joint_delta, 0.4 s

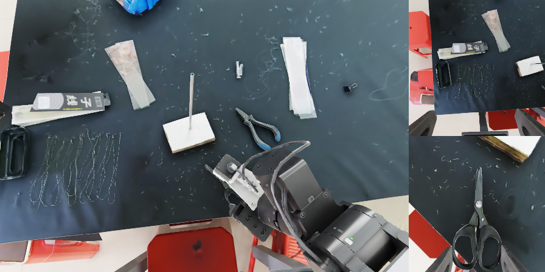R joints 33 62 30 -32 -6 -13, 186 -78 49, 28 33 -90, 74 -67 -1, 55. L joints 11 76 98 -85 7 10, 270 265 303, 45 -2 -89, -1 -100 2, 92. Camera 151 10 555, 31 -4 -95, -6 -100 2

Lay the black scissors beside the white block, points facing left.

R499498530460497501460
